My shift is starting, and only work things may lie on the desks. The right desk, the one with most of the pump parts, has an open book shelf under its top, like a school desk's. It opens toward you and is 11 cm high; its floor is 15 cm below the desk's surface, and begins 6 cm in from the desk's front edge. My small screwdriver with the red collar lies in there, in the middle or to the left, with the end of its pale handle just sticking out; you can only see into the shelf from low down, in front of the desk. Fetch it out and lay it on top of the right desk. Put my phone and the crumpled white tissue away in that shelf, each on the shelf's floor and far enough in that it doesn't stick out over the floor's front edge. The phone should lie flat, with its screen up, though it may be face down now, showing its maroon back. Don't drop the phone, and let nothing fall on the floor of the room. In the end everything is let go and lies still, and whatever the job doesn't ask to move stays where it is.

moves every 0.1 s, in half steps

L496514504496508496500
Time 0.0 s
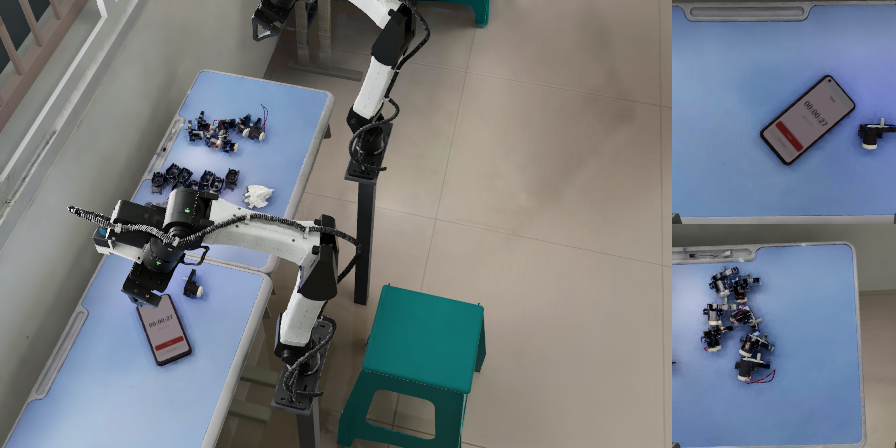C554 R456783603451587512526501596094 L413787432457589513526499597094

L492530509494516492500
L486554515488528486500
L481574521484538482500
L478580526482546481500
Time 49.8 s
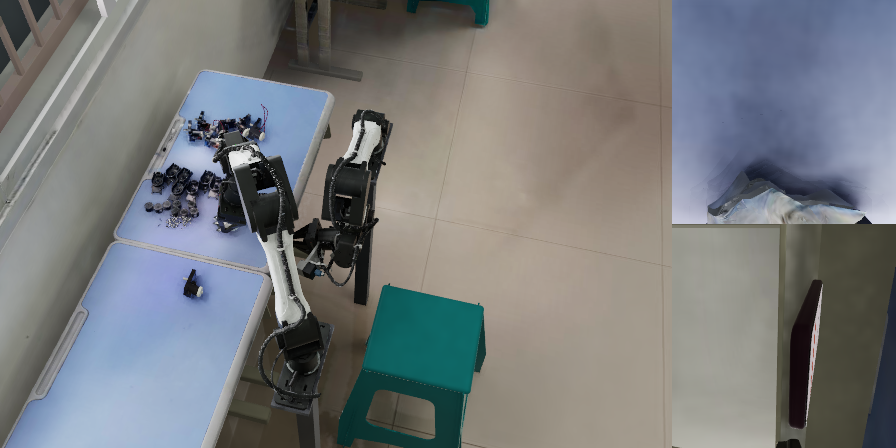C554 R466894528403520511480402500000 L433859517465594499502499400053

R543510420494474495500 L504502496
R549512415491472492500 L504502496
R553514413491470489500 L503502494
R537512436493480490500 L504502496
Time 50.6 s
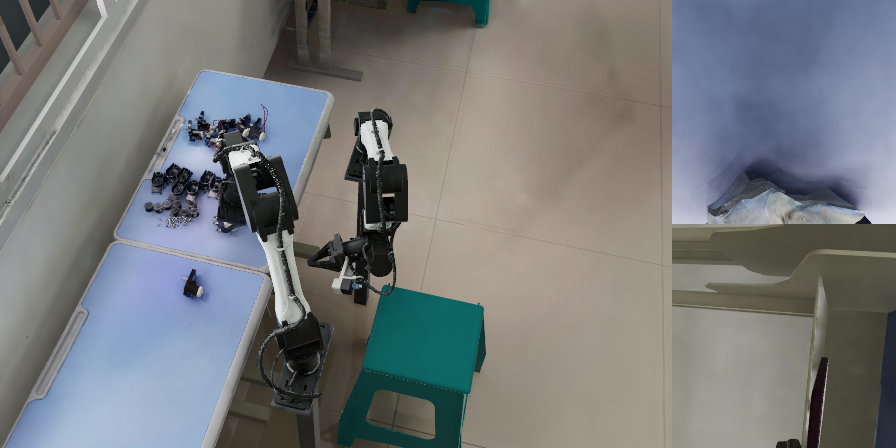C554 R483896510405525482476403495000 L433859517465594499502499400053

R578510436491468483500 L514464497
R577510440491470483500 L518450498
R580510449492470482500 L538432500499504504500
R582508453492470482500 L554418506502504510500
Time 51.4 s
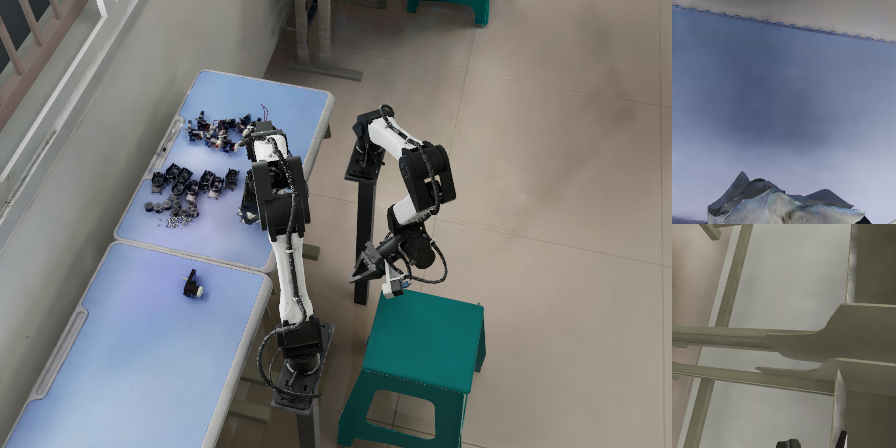C554 R509897498420533449467406491000 L450851518464593499493496400053

R590504479498470482500 L578430493514504526500
R590502485498470482500 L579446483511504526500
R590500485498470482500 L576452480511504526500
R593500488498470482500 L573456483515504528500
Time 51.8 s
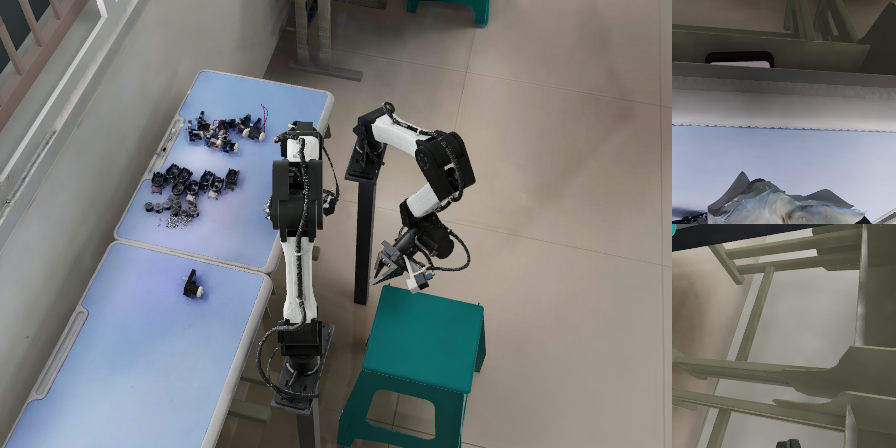C554 R523896496432536436464408486000 L465850518457590502486496401053

R596500488498470482500 L570460486520506529500
R600498489498470482500 L570464486521506527500
R572500490498478485500 L542460495522502523500
R572498490499480483500 L537470501526502522500
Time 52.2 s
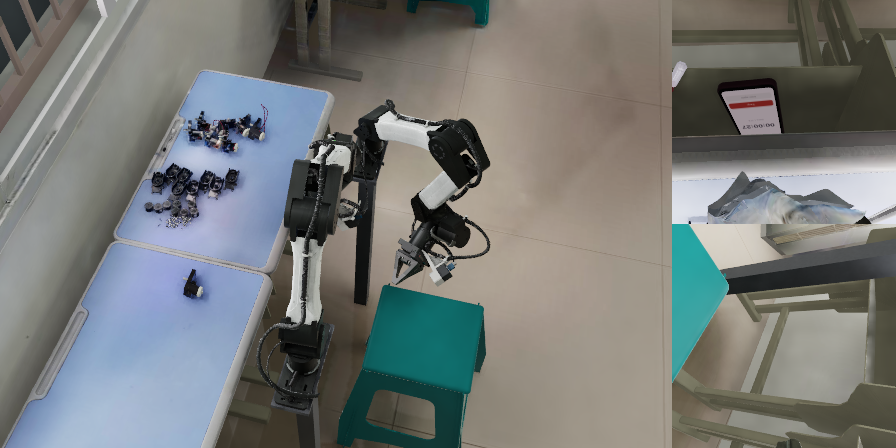C554 R536895496444539427461410482000 L478851515450586506479495402053

R579498491499478483500 L538484500526502524500
R596494490498474482500 L551498498527506527500
R582496491499478483500 L544492505525506520500
R580496492499480483500 L531512507524504522500
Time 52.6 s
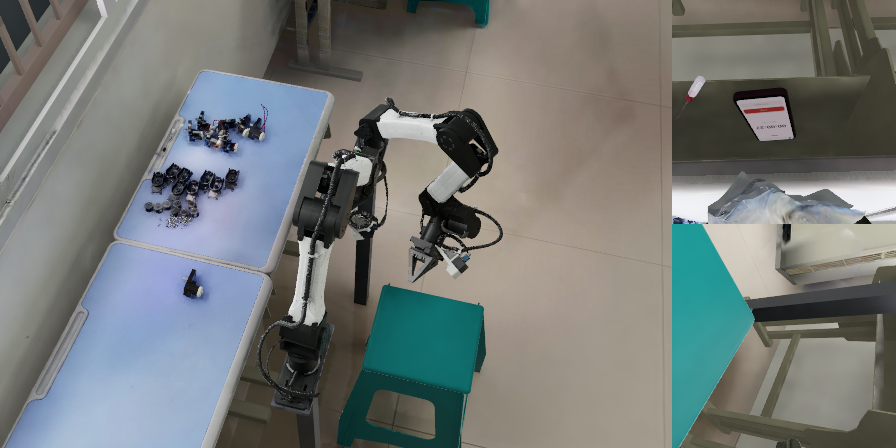C554 R547895497455541421460411477000 L487854513444582514474498404053

R586496489499480483500 L521530503522502526500
R602492490499476480500 L524546500521504530500
R590494488498478482500 L523530502521506525500
R590492491498480482500 L512528508524504525500
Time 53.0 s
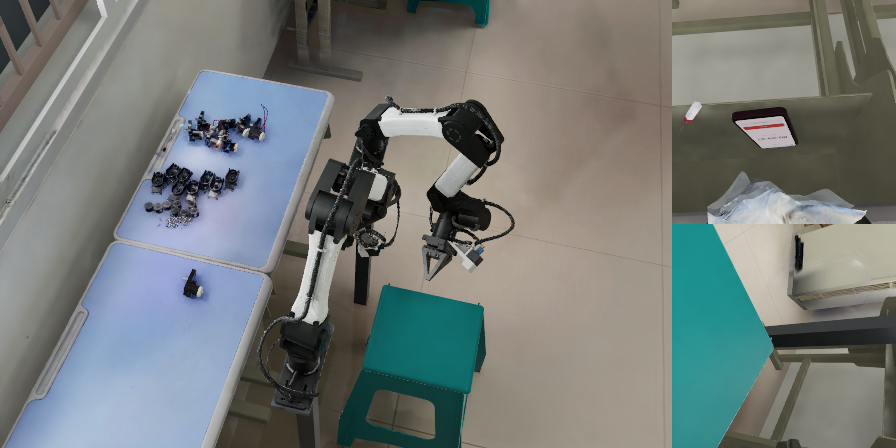C554 R557894498465542416459413473000 L491864511437576516471496405053

R595490492498478482500 L500532511527504527500
R613486493498474479500 L498550509525506532500
R597486492499478480500 L499534504522506526500
R586486489499482483500 L489528509524506527500
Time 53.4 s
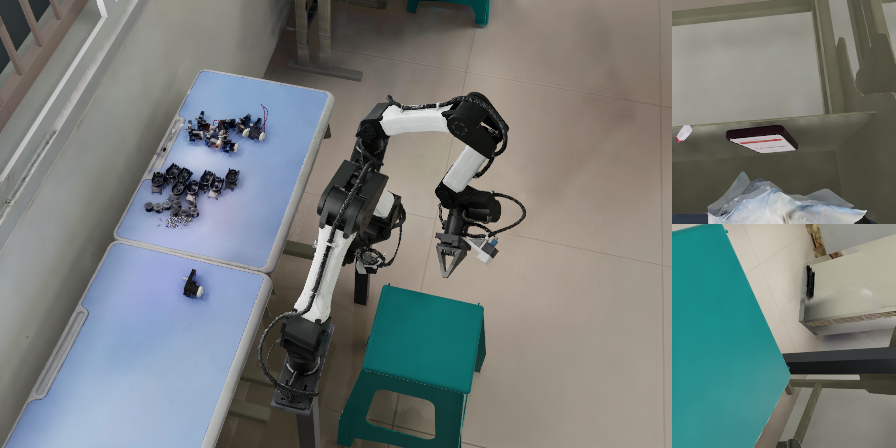C554 R568893499476543413456415470000 L490876509429568519469495405053

R576488491501484484500 L478526515528506529500
R582488494499482486500 L468540511528506534500
R571490494501484487500 L450540501526506540500
R555490491501488490500 L439526504529506543500
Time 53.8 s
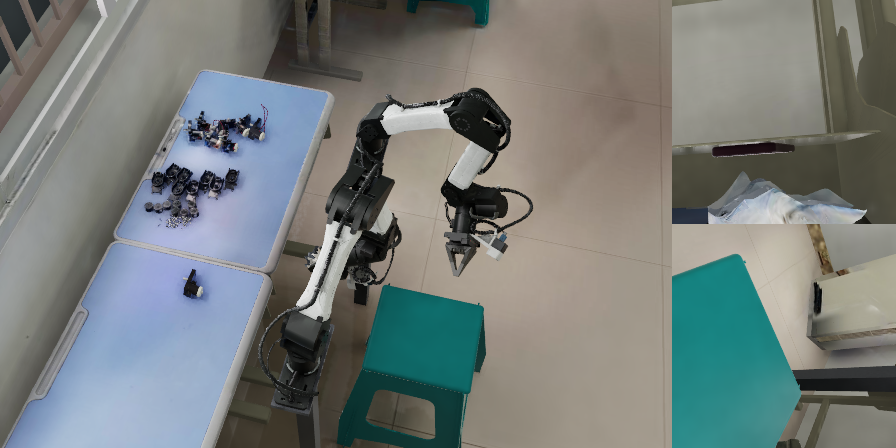C554 R575892500482544412455417468000 L484887506421557523467493406052

R536492487500492492500 L444504511531504540500
R532492486500494492500 L441484517533502538500
R532492486500494492500 L441468517530500536500
R532492486500494492500 L444460514527500536500
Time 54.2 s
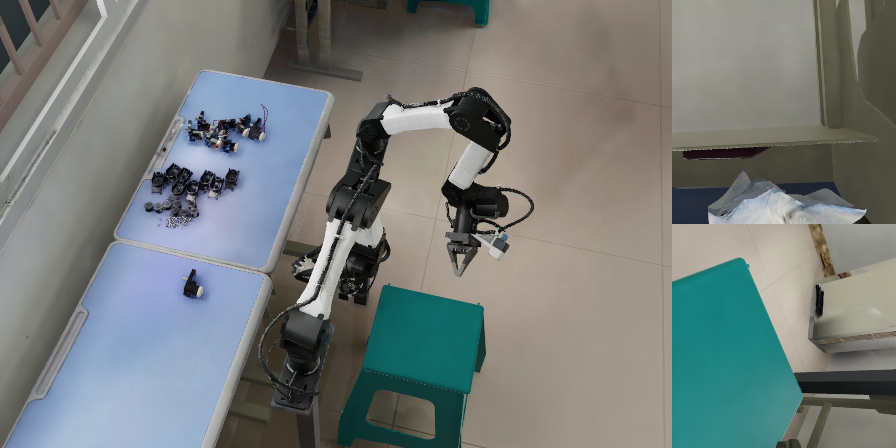C554 R576892499483544412456417467000 L475891505414544526469495405052

R528492488500496492500 L452460513524500533500
R522492491498498493500 L468462511518502528500
R514492494498498493500 L475458510515504525500
R506496497 L478456509514504524500
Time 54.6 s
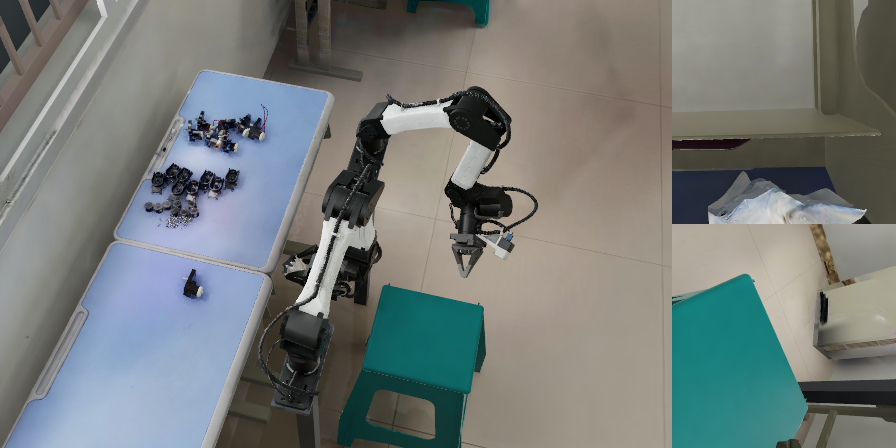C554 R579892498486545412454418466000 L470890505410536526471497404052

L478458507511502524500
L479458508511502524500
L480460506509502522500
L480460506511502521500
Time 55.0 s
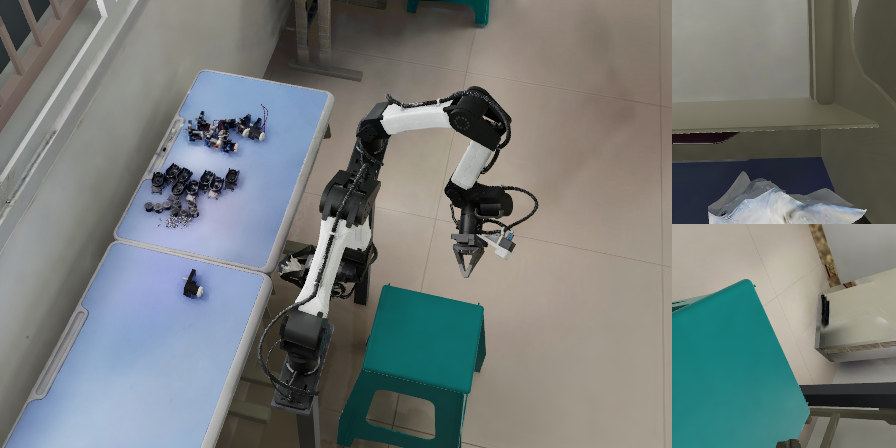C554 R580891498487544411453419466000 L467889504409532526472497404052

R496500502 L482460505511502521500
R496502502 L486462506509504519500
R496502502 L493466507508504518500
R496502502 L496466507508504515500
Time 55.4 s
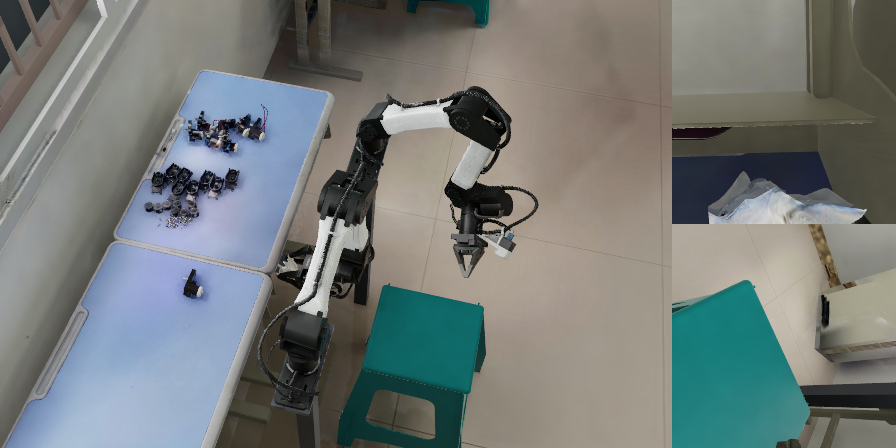C554 R580891498487544411453419466000 L465888504408529525473497404052

R496502502 L498468509508504515500
R496502502 L498466511509504514500
L498466511509504514500
L499470510508504512500
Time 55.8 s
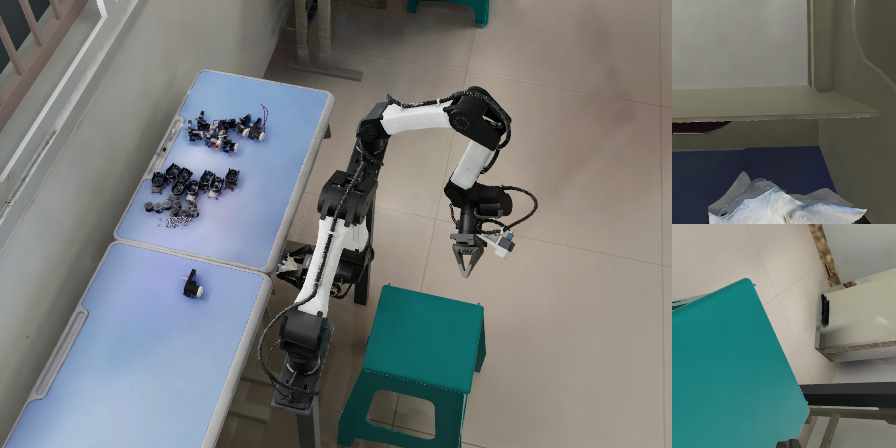C554 R579891498487544411453419466000 L465887504407526526472497404052

L499474507506504508500
L500480506506502505500
L502484507
L505488513
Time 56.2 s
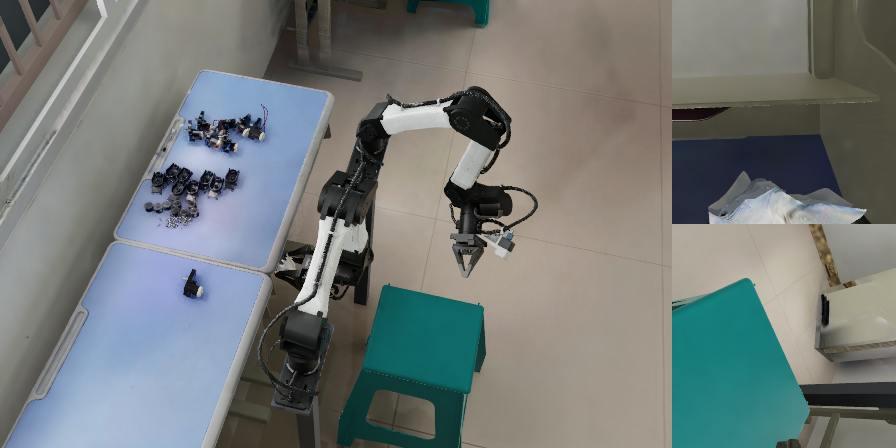C554 R579891498487544411453419466000 L464885504406522527471496404052

L506490511
L505492510
L505496507
L503498506
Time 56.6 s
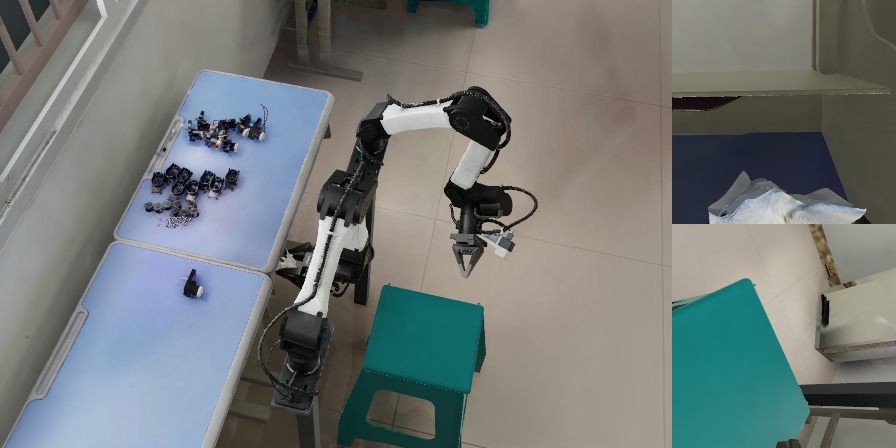C554 R579891498487544411453419466000 L465884505406522528471498404052

hold
hold
hold
hold
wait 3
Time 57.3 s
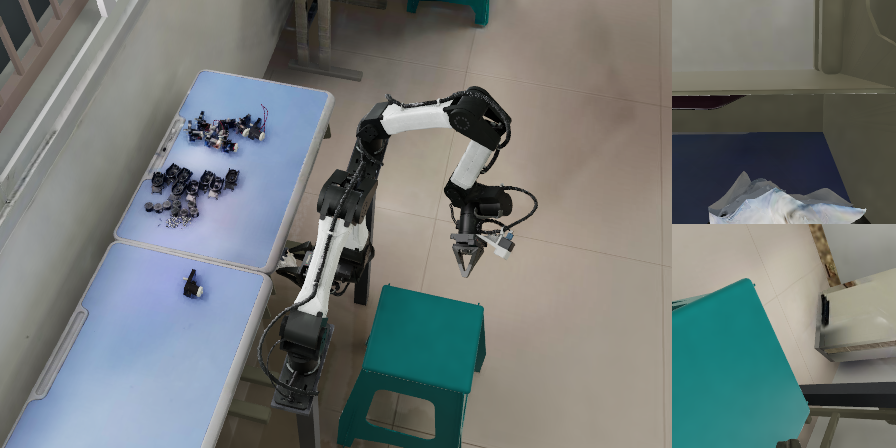C554 R579891498487544411453419466000 L465884505406522528471499404052

hold
hold
L482504502499494499500
L466506507500488500500
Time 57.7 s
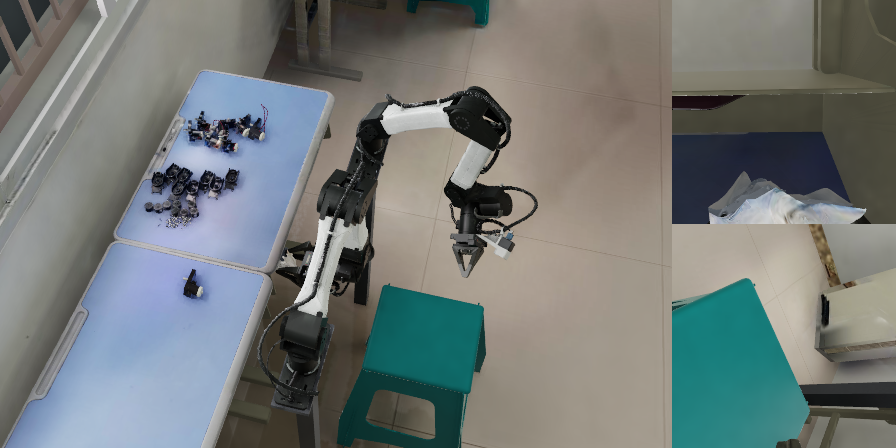C554 R579891498487544411453419466000 L464884505406522527472499404052

L440510512500478500500
L426512516499474499500
L442516507494480500500
L450522498490484502500
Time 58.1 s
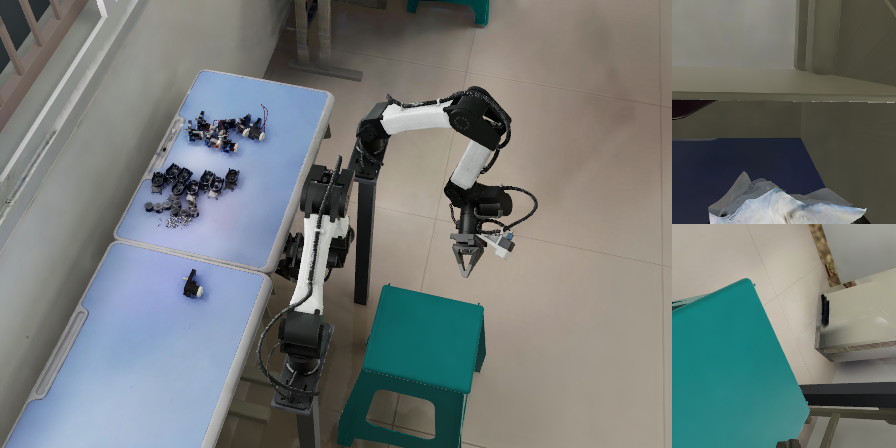C554 R579891498487544411453419466000 L453883509403522514487504401052

L457526496487488502500
L460530493487488502500
L460536485485488502500
L464538483485490502500
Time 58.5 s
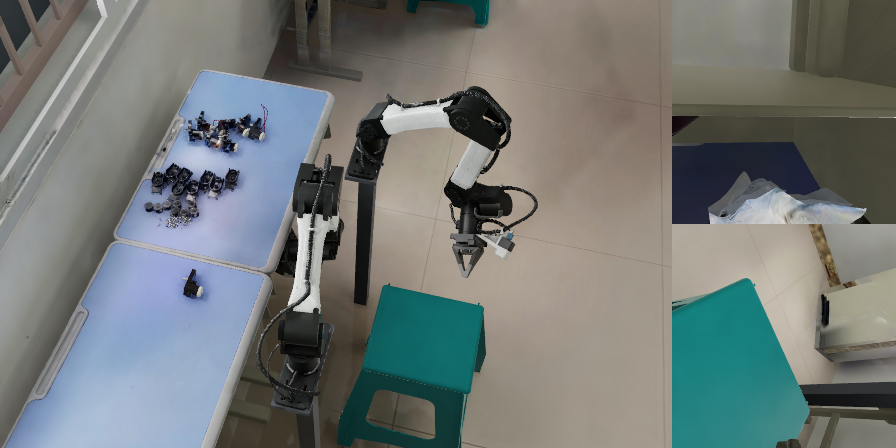C554 R579891498487544411453419466000 L449883511403522509492506400052

L472536480483492501500
L477534481485494502500
L482532481485496502500
L482534481485496502500
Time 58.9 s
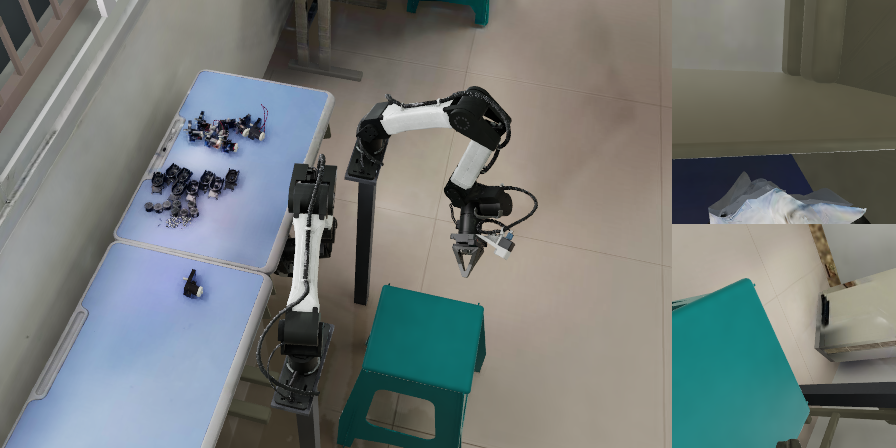C554 R579891498487544411453419466000 L445884511403522504497505400052

L481534480485496502500
L479534481486494501500
L482532481486496501500
L489530482486498501500
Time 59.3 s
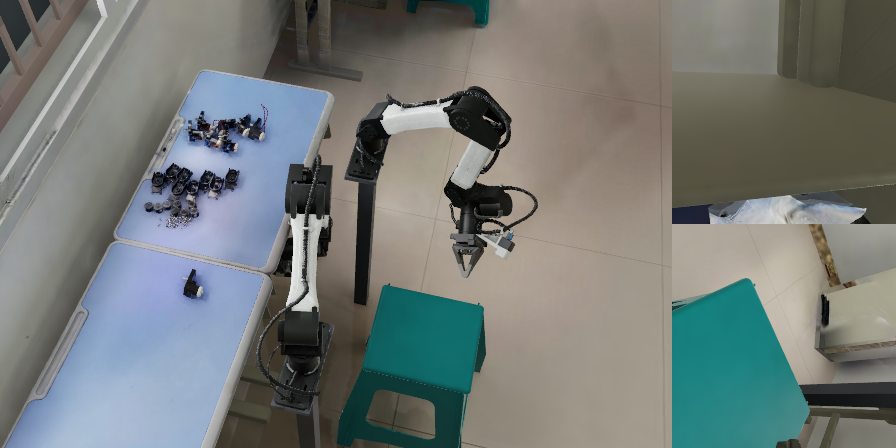C554 R579891498487544411453419466000 L443885511402522502499505400052

L494530480486500501500
L496530480486500501500
L496530480486500501500
L496530480486500501500
L496526483489500500500
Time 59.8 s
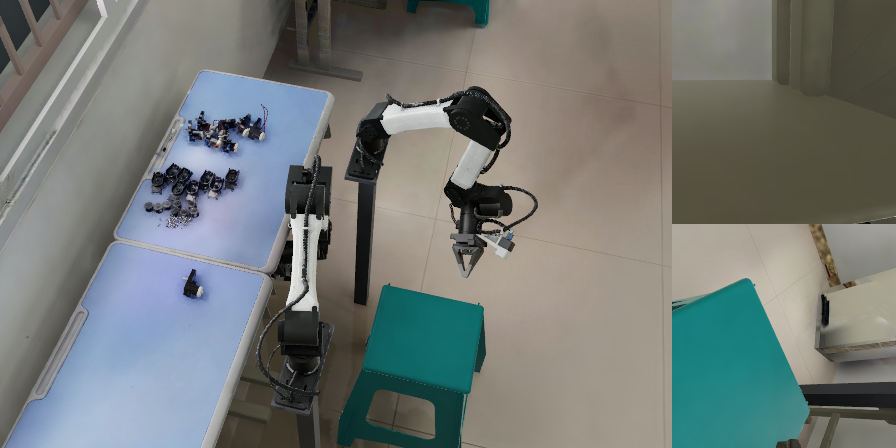C554 R579891498487544411453419466000 L442887510402522501499501400052

L495514490492500500500
L497508494496500499506
L498508496
L498508496
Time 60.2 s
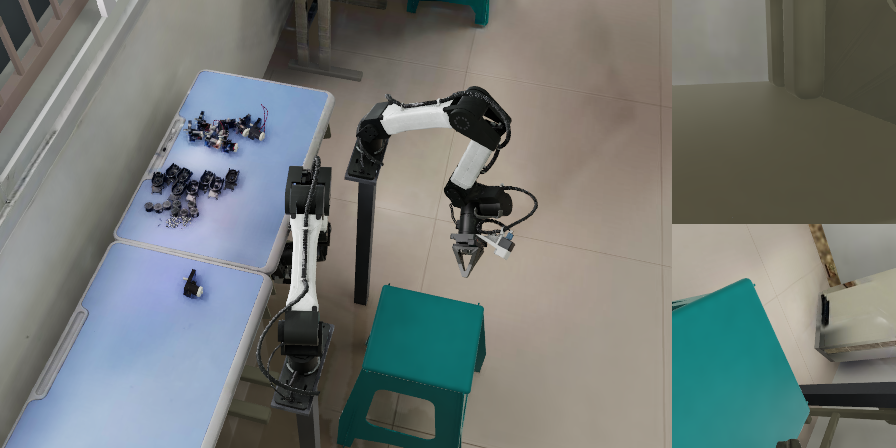C554 R579891498487544411453419466000 L442888509402521500499498400052

L500508497
L500508497
L501508496
L501508496
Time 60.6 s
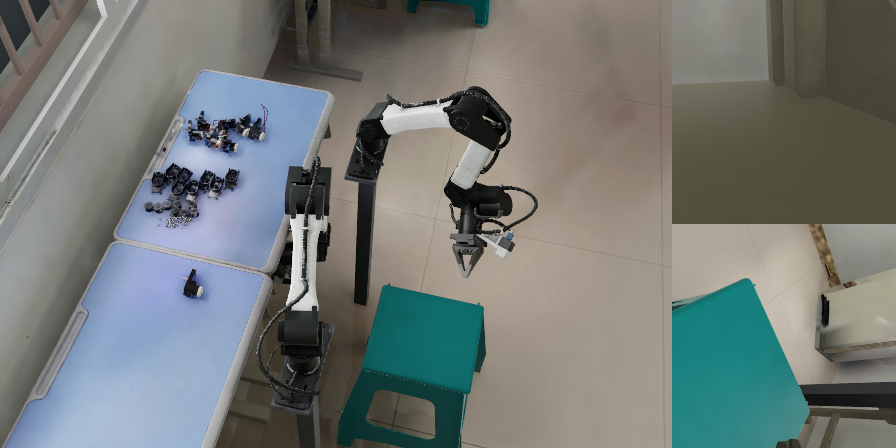C554 R579891498487544411453419466000 L442888509402521501499498400052

L501508496
L501506496
L501506496
L501506496
L501504496500500497523
L503504497500500497523
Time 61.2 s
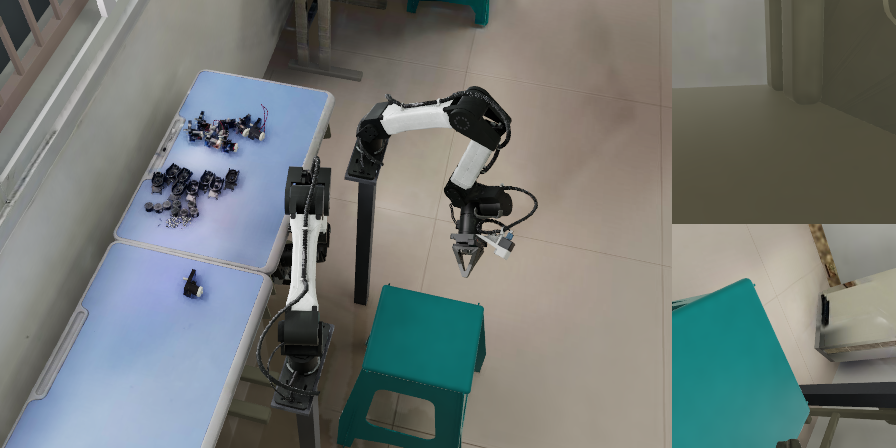C554 R579891498487544411453419466000 L442889508403523500499498400067

L501498499500500500513
L500484508
L517478511503506506500
L536476511503512506500
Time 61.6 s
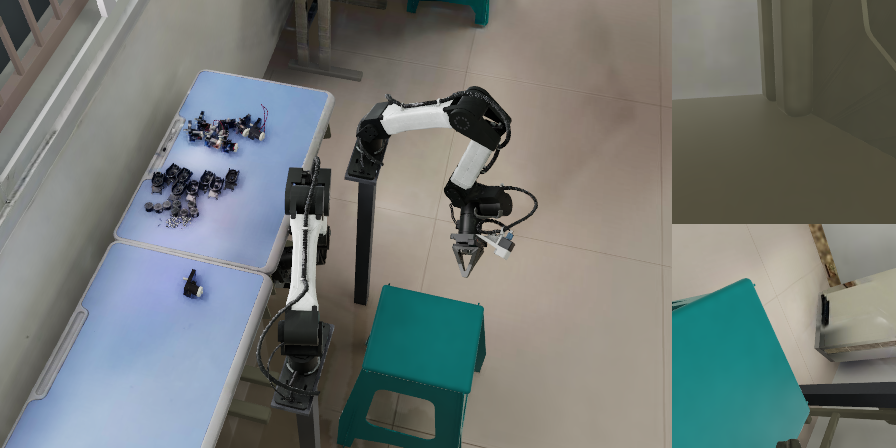C554 R579891498487544411453419466000 L442891508403524500499497400074

L560474509503520506500
L581470509504528504500
L566468511507522504500
L557462517511520502500
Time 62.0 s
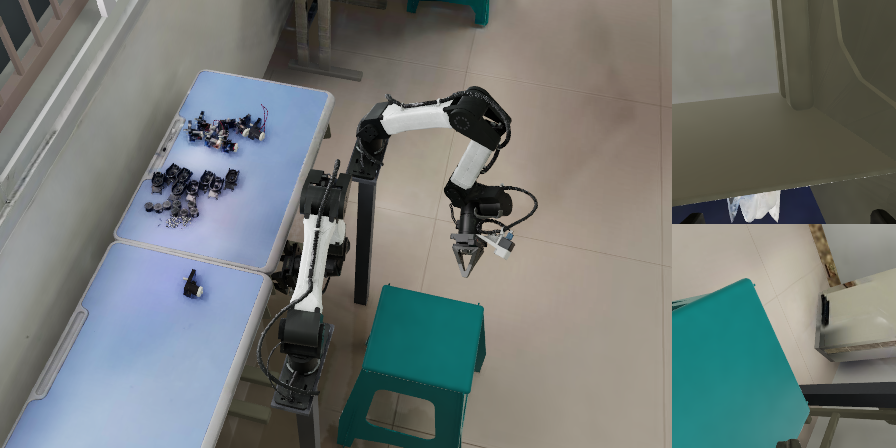C554 R579891498487544411453419466000 L453891505404524511486491401074

L551458525517518502500
L551458525516518501500
L551460528517516499500
L539462528517512499500
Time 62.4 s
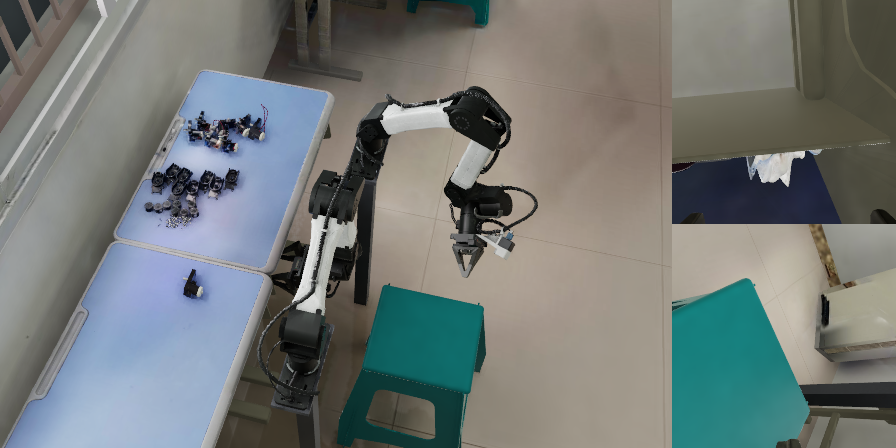C554 R579891498487544411453419466000 L459890505405524519478492403074

L532464524516510501500
L528466520516508501500
L531466520516510501500
L532466521516510501500
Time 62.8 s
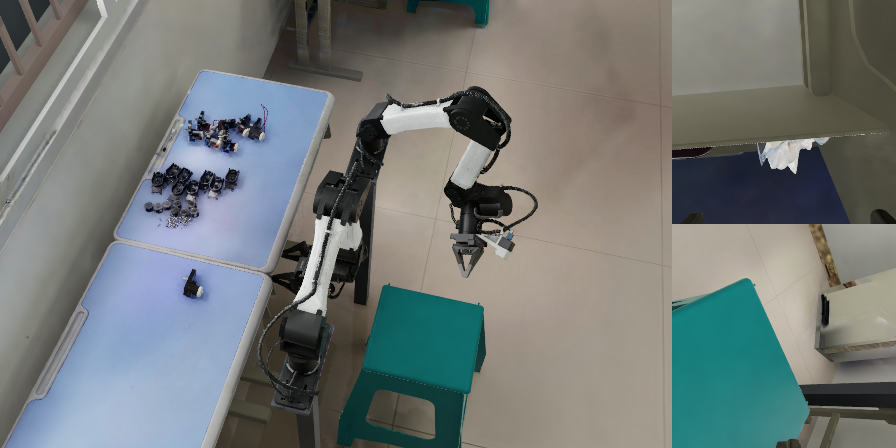C554 R579891498487544411453419466000 L462890505406524523475492404074

L529466521516510501500
L531464523517508499500
L525464523517506499500
L521464525514506499500
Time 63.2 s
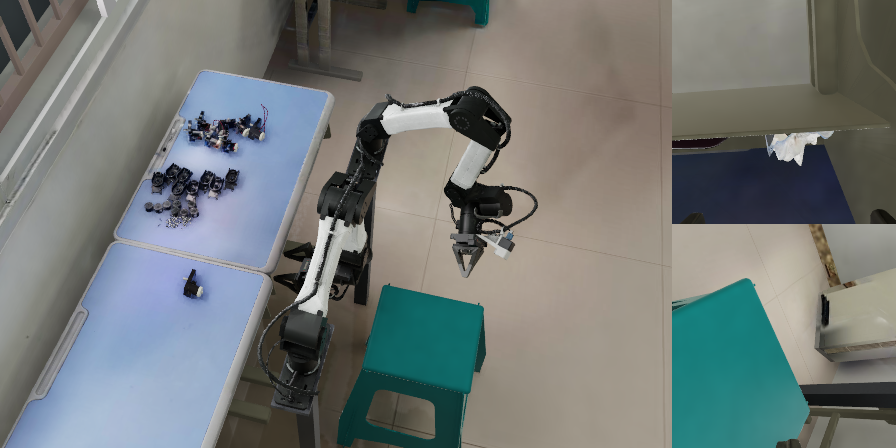C554 R579891498487544411453419466000 L464889505406524526472493404074

L515466522513504501500
L514466521513504501500
L514468524513504501500
L514468524513502501500
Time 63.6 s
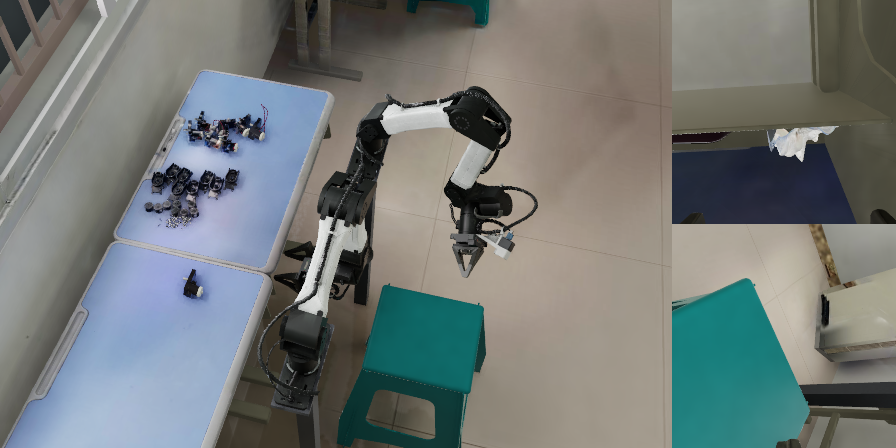C554 R579891498487544411453419466000 L465888506407524527471495404074

L511470521511502500500
L506480514507502501500
L502488507
L501494501
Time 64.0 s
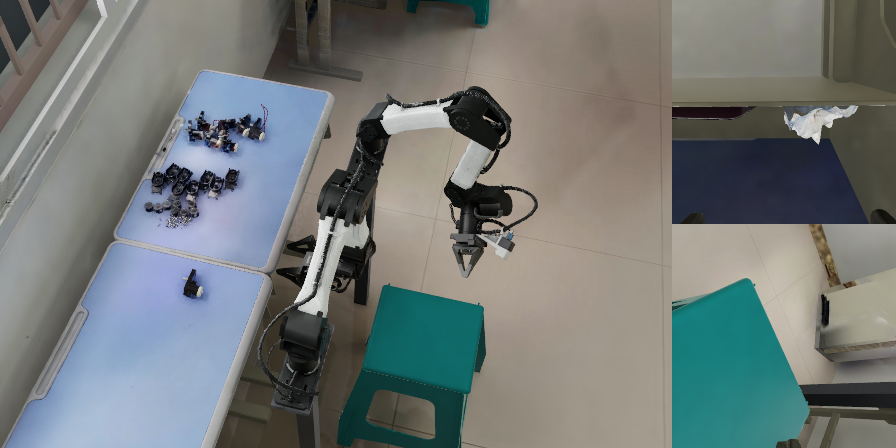C554 R579891498487544411453419466000 L466885508407524528471499404074

hold
hold
hold
hold
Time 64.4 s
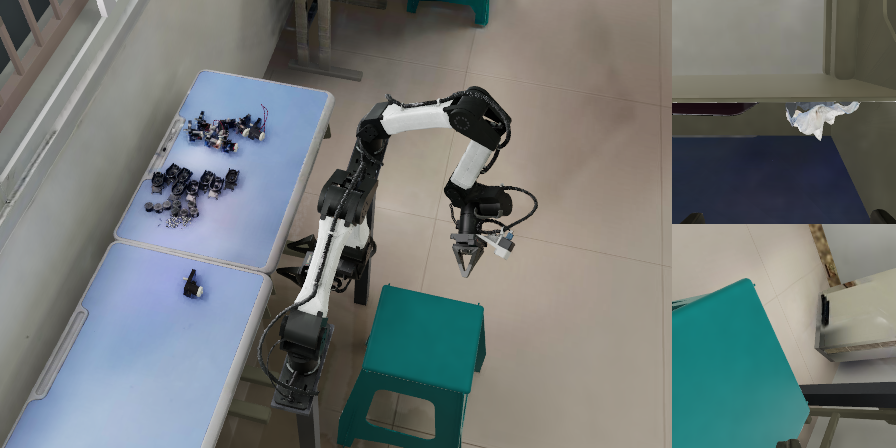C554 R579891498487544411453419466000 L466885508407523529470499405074

hold
L500504506508498497495
L503508514517498494495
L507512528532498489492
L510518539543498483492
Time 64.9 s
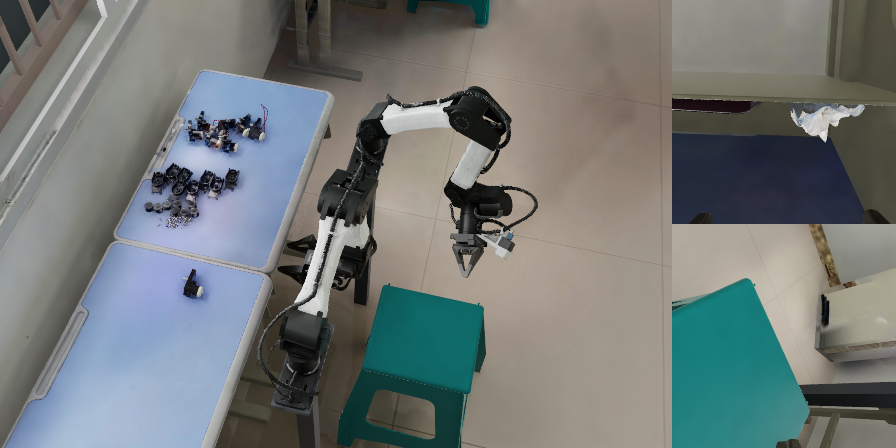C554 R579891498487544411453419466000 L467885510407523530470506405065

L513522548552498480492
L513524548556496478492
L512526549556496478492
L510530548557496476492
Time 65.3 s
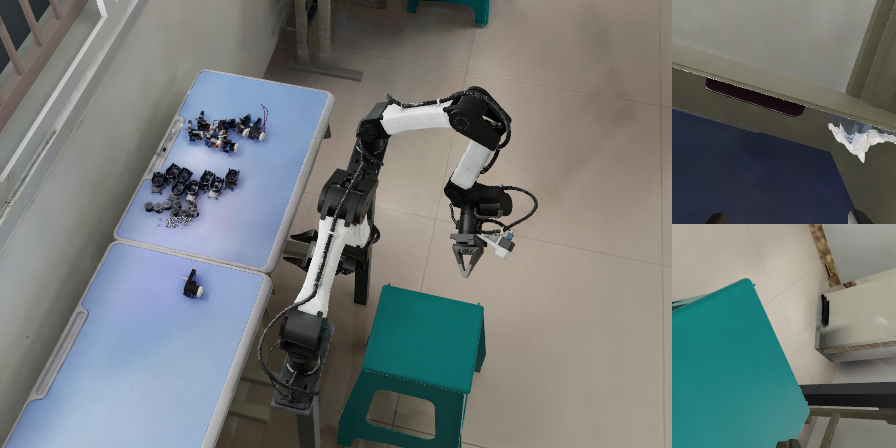C554 R579891498487544411453419466000 L469885517409523535473531409053

L507534542554496477492
L509536541556496475494
L509534544557496474500
L510530545560496474500
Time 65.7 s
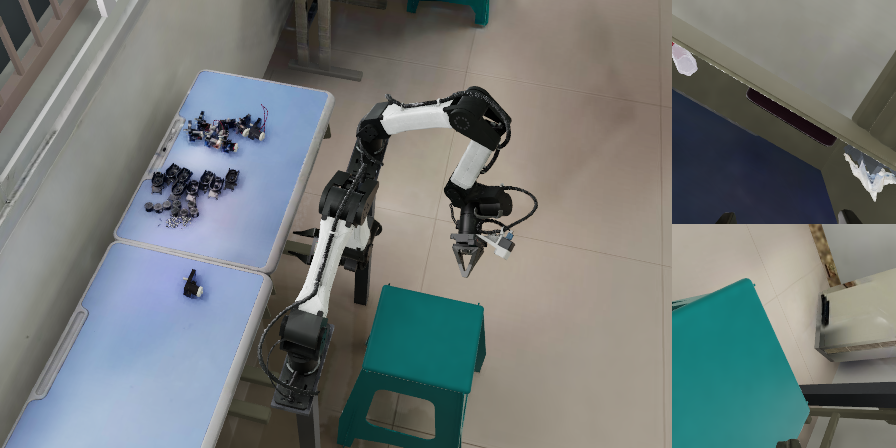C554 R579891498487544411453419466000 L471888523411522540477554419046

L509528544558498472500
L509528544558498472500
L507528542558498472500
L507528545560498471500
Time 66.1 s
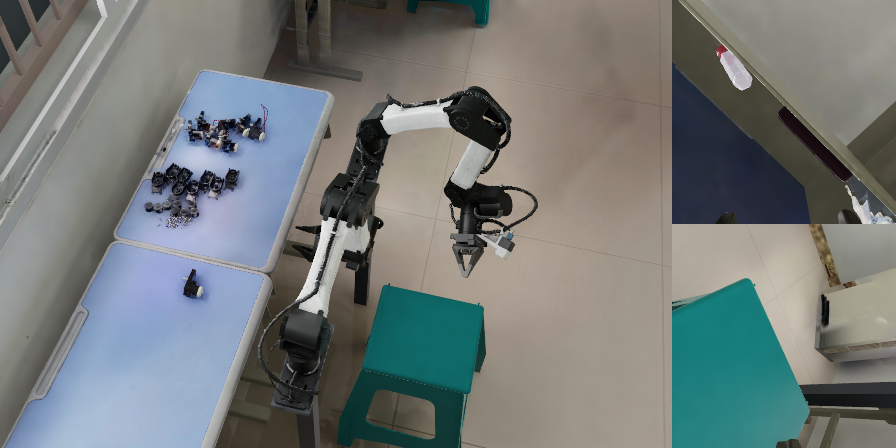C554 R579891498487544411453419466000 L473889528412520544484573434046

L506524544561500469500
L506522544561500469500
L505522542561502469500
L502520542560502471500
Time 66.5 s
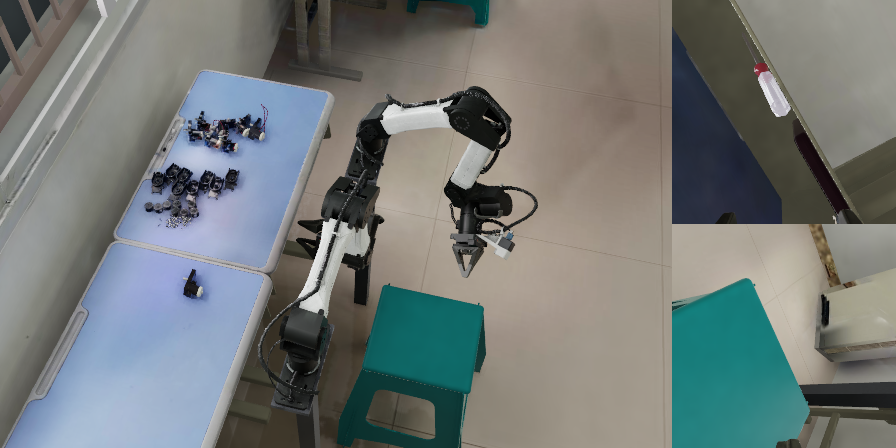C554 R579891498487544411453419466000 L475890533414517548492588454046

L500518533548502474500
L500516530546504474500
L500514530544506476500
L501518531544506476500
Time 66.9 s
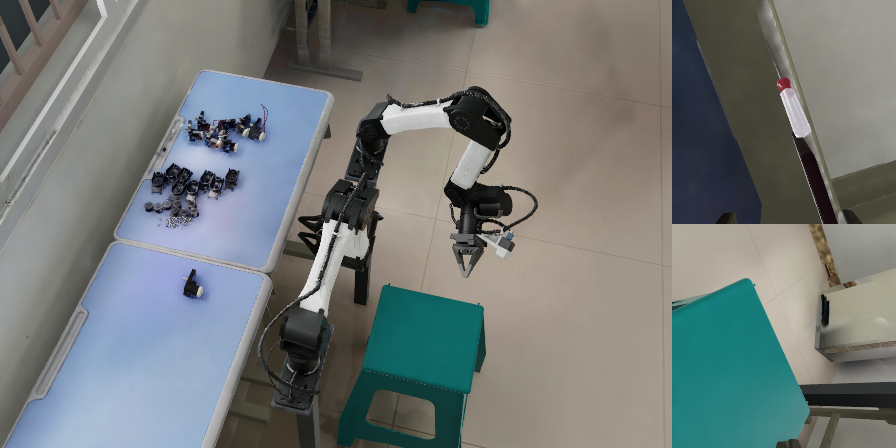C554 R579891498487544411453419466000 L476890537414514550498595470046

L500520524536506479500
L500516524536506479500
L501514525539508479500
L498516523532508480500
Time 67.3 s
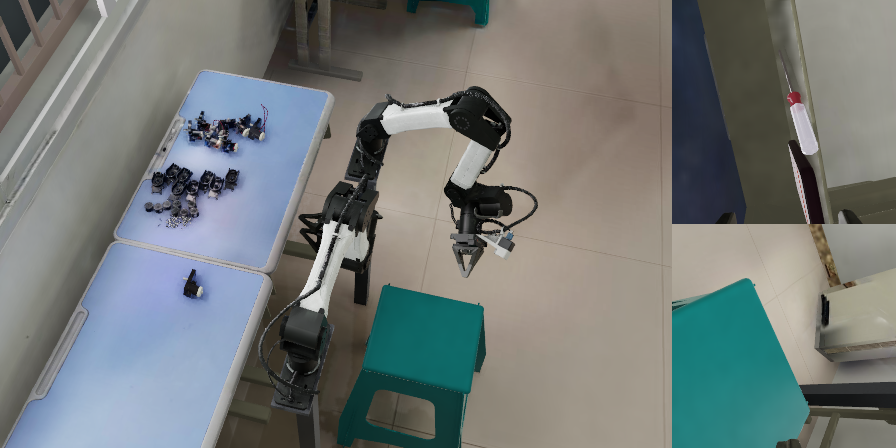C554 R579891498487544411453419466000 L476890539415513551503598480046

L498518517523508483500
L496516513518508487500
L496518513516508488500
L498518511515508489500
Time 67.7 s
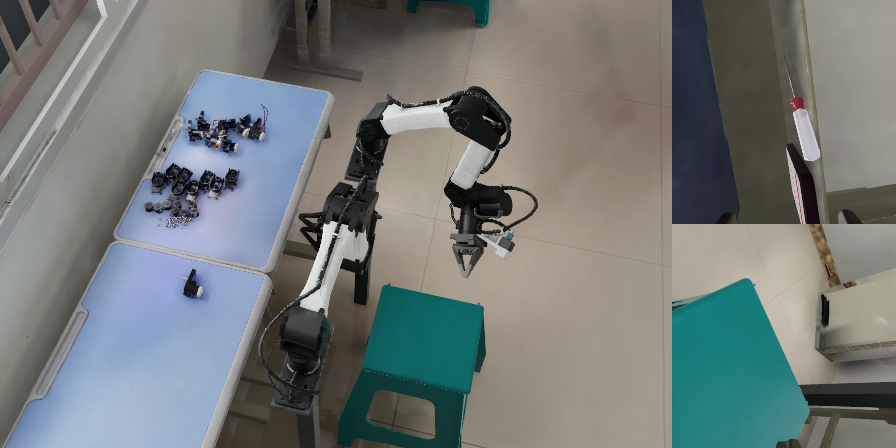C554 R579891498487544411453419466000 L476890539416512552505599486046

L496518510512508490500
L498516509510506493500
L500504508510504493500
L503498508508504494500
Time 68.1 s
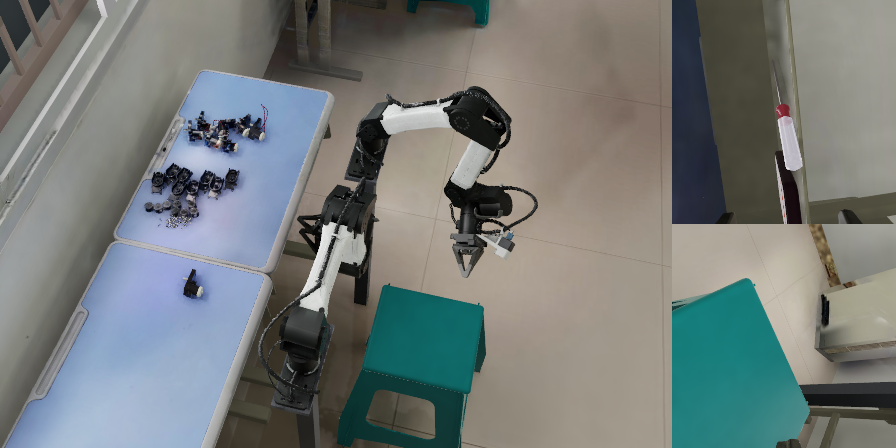C554 R579891498487544411453419466000 L476892540417513555508599488046

L503496506506502497500
hold
hold
hold
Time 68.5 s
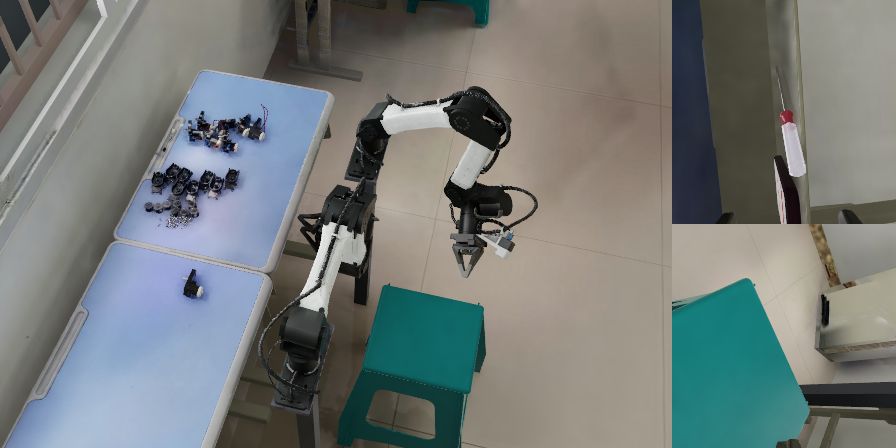C554 R579891498487544411453419466000 L476892541418513556509599491046

hold
L487504505499496501500
L476506508499492501500
L465510514499490501500
L464514510496490502500
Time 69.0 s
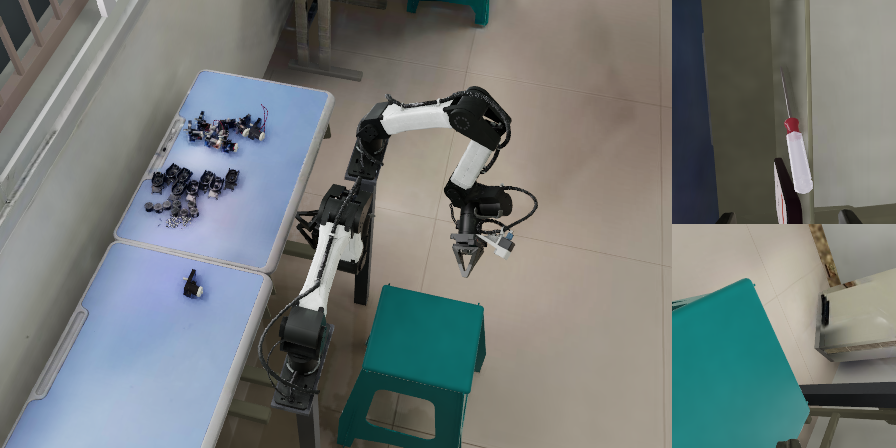C554 R579891498487544411453419466000 L473892543416512553511599495046

L469516507493492502500
L475518504489494503500
L485516502489496503500
L486518501489496503500
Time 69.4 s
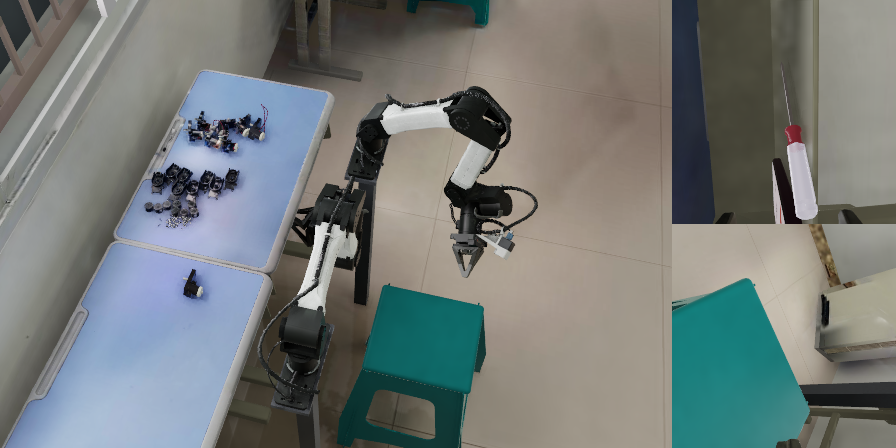C554 R579891498487544411453419466000 L469892545414512550511599495046

L486518501489498503500
L483518501490496502500
L483516501490496502500
L486514501490498502500
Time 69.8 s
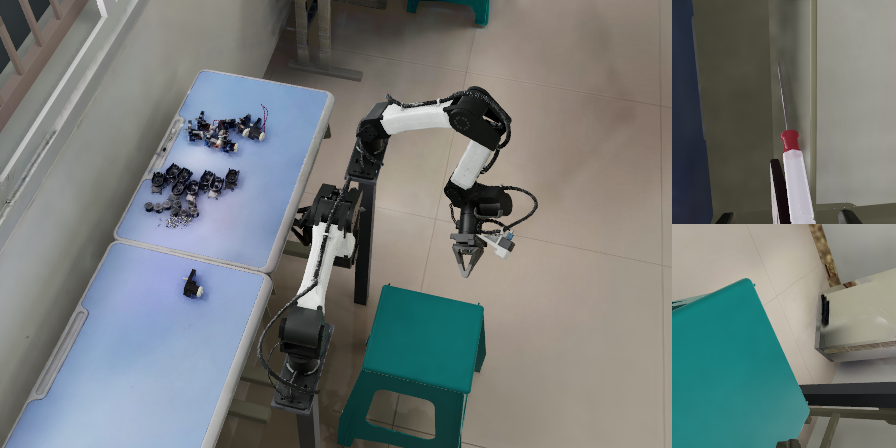C554 R579891498487544411453419466000 L466893546413512548511599495046

L493514499490498502500
L497514497490500502500
L498514496490500502500
L500514494492500503500
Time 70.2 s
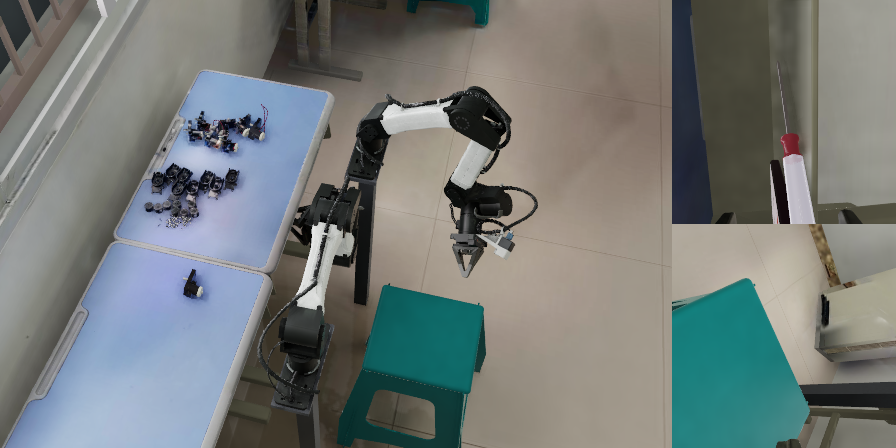C554 R579891498487544411453419466000 L466893546413512548511599495046

L500512494492500503500
L500512494492500503500
L500508497493500502500
L500504497493500502500
